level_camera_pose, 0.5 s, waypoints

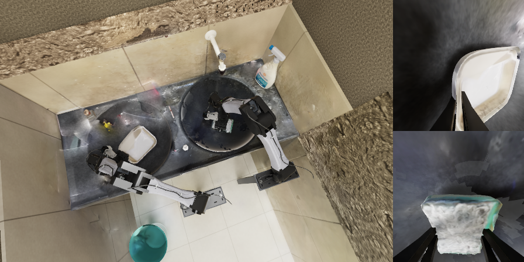R 153 1156 372, 5 100 -7, 26 5 96, 67. L -401 1152 176, 13 89 44, 55 -43 71, 9. Camera 1025, 0 96 27, 100 0 0
R538789343505600493526505596067 L400788294513589544555457571009

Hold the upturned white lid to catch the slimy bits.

R538787343505600493525505597055 L400789294513589543556458572030
